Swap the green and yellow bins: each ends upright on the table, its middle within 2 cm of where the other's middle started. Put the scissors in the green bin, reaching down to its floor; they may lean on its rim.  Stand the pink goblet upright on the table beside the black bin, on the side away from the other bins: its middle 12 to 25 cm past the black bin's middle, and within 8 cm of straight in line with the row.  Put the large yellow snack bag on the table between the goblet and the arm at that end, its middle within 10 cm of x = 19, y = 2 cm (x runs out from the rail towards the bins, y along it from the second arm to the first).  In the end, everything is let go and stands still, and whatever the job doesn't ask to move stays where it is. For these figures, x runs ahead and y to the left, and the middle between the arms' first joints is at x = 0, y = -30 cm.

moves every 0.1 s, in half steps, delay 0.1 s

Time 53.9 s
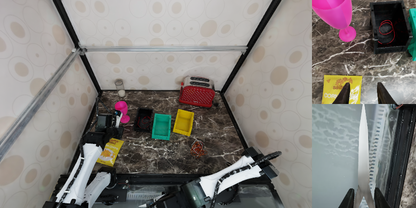C550 R515688259463593498484495599029 L452676348514577562597501477040

R496496501 L504504505
R496498501 L503502503
R497498500 L501500504
R497498500
R497498500
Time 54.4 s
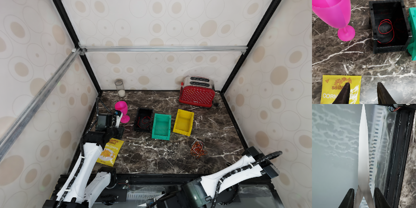C550 R514687259462592499485495599029 L452676348515578561597499477040

R497498500 L501498504
R497498500 L501498504
R497498500 L500498503
R497498500 L500498503
R497498500 L500498503
L500498503
R496498524498518501500 L500498503
R495496551498536501500 L500498503
R495496579500556500500 L501498504
R499496594500568500500 L501498504
R504496600499572498500
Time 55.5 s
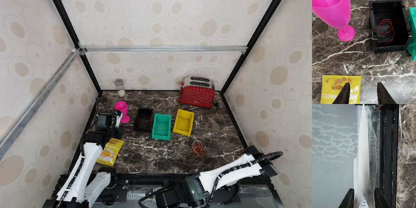C550 R513687267462592506502495600029 L452676348515578561597499476040

R506498601499576498500
R507498603500576497500
R509502602500576497500
R508510605501576494500
R511516605501576492500
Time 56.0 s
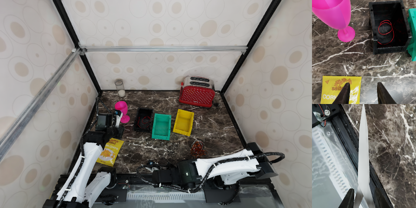C550 R511684288466591522548497588029 L452676348515577561597499476040

R511518608500576490500
R512514609500574490500
R515514612499576493500
R516516614500574490500
R517518618500574490500
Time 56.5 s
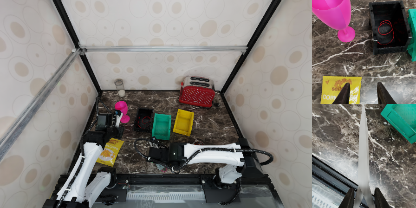C550 R510684311480592534584498554029 L452676348515577561597499476040

R516520624498574488500
R519524630498574488500
R521524630498574488500
R524548617487564487500
R527570602474554488500
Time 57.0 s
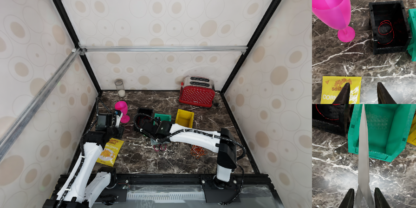C550 R508684340497592538600499509029 L452676348515577561597499476040

R528598565459532487500
R525616531448516491500
R518606500451504494500
R511590488459496495500
R502558480472494497500
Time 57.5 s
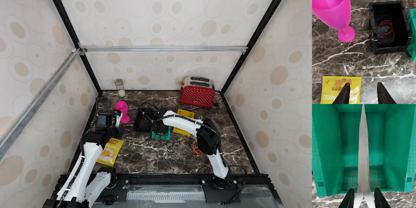C550 R512699357506598520599497487029 L452676348515577561597499476040

R501536479482494497500
R500524482486494496520
R503522485491496495520
R506522485491496495513
R509526482490496490500
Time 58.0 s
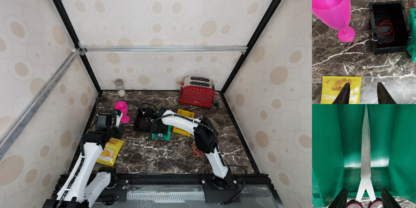C550 R511702356503599514599498489048 L452676348515577561597499476040

R512526483490496490500
R512526483490498490500
R513504481494498489500
R513478481498498488500
R513438479512498490500
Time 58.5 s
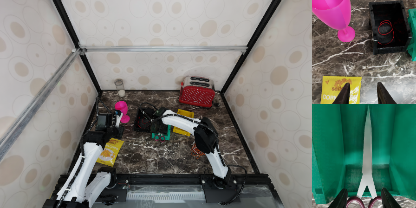C550 R510701356503599515599499489048 L452676348515577561597499476040

R514408473525500490500
R514392460539500491500
R514388457552502494500
R519414466549506493500
R525448474541508490500
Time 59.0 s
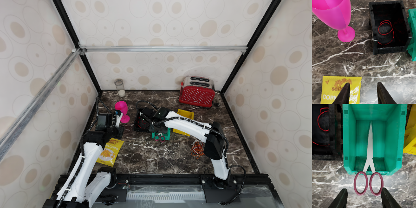C550 R508681351500593536600503492048 L452676348515577561597499476040

R526486491525510487500
R524508498514508486500
R521514501507506489500
R517516496502504490500
R516518494500502490500
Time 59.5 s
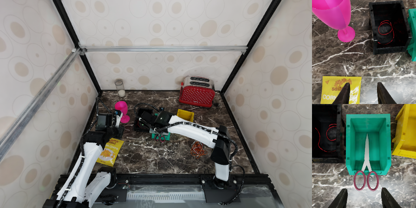C550 R509675349503587549599503489048 L452676348515577561597499476040

R515516493500502490500
R515516493500500490500
R515516493500500490500
R515516493500500490500
R515516493500500490500
R515516493500500490500
R512514493499500493500
R509510492
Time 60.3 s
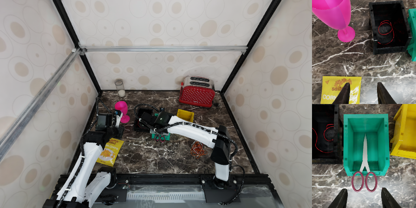C550 R510676349505587549599501489048 L452676348515577561597499476040

R506504495
R503500497
hold
hold
hold
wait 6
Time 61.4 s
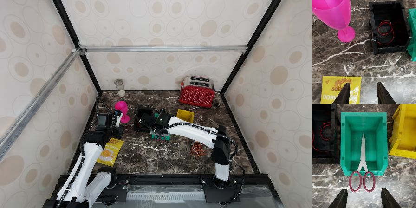C550 R511677349506587549599500489048 L452676348515577561597499476040

hold
hold
hold
hold
hold
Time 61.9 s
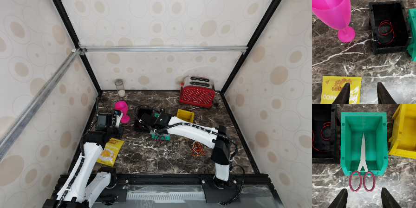C550 R511677349506587549599500489048 L452676348515577561597499476040

hold
hold
hold
hold
hold
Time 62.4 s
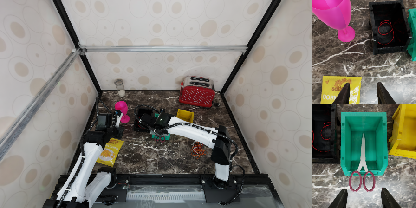C550 R511677349506587549599500489048 L452676348515577561597499476040

hold
hold
hold
hold
hold
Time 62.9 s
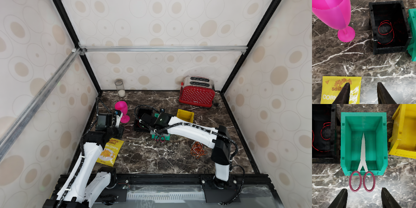C550 R511677349506587549599500489048 L452676348515577561597499476040

done
